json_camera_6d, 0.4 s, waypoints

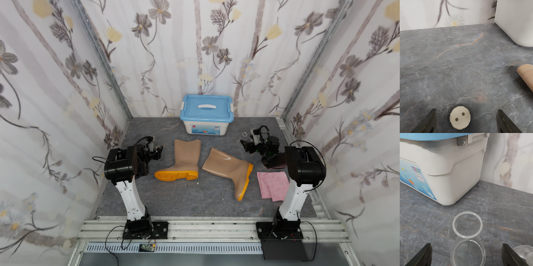R 290 39 998, -48 -45 76, 87 -37 33, 75. L -272 87 1029, 25 -44 86, 97 18 -19, 64. Camera 882, -1 -64 -77
{"right": {"position": [0.290, 0.039, 0.998], "rotation": [-0.136, -0.814, -0.565, 0.867, -0.373, 0.329], "gripper": 0.075}, "left": {"position": [-0.272, 0.087, 1.029], "rotation": [0.071, -0.879, -0.471, 0.965, 0.180, -0.190], "gripper": 0.064}}

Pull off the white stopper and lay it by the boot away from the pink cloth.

{"right": {"position": [0.314, 0.050, 0.947], "rotation": [-0.139, -0.800, -0.584, 0.859, -0.391, 0.331], "gripper": 0.075}, "left": {"position": [-0.286, 0.070, 0.955], "rotation": [0.080, -0.865, -0.496, 0.967, 0.188, -0.172], "gripper": 0.064}}
